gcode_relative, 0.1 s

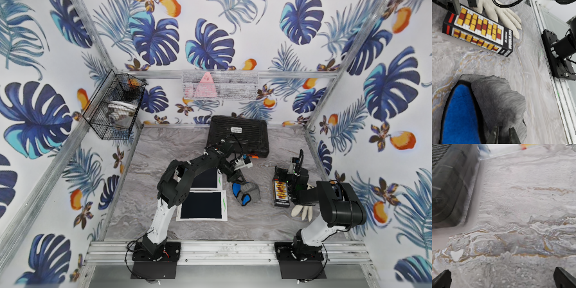R 390 -330 55, 88 -2 -47, -10 -99 -13, 91. L 286 -87 104, -37 -76 -53, -86 6 51, 9. Camera -104 64 905, 62 -1 -79, 0 -100 1

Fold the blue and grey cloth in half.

T2 G91 G1 X1.3 Y0.1 Z-3.9 A-0.5 B1.0 C0.3 S3.7
